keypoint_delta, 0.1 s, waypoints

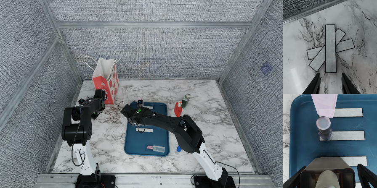R -15 847 474, 6 86 51, 100 -2 -8, 85. L -343 857 526, -53 81 24, 41 -1 91, 37. Camera 896, -1 78 63, 100 1 0

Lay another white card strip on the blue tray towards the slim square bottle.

R497455481492496504501500503 L500500500498501496501501504
